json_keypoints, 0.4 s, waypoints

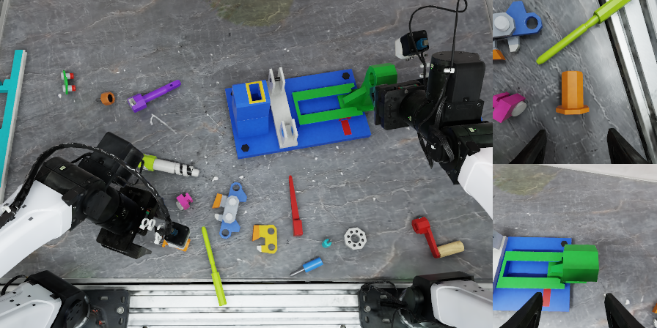R 368 -261 141, 71 13 -69, 19 -98 1, 62. L 131 166 53, -14 -33 -93, -94 34 2, 60. Camera 3 6 815, 32 -1 -95, -1 -100 1
{"right": {"points": [282.9, -276.4, 224.5, 360.2, -221.1, 140.7, 375.5, -301.2, 141.6]}, "left": {"points": [147.6, 205.3, 164.5, 93.4, 179.2, 53.2, 169.0, 151.9, 51.8]}}

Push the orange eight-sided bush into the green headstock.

{"right": {"points": [283.0, -276.4, 225.1, 360.2, -221.0, 141.2, 375.5, -301.3, 142.1]}, "left": {"points": [146.1, 194.1, 134.8, 94.3, 165.7, 22.9, 170.2, 139.5, 23.2]}}
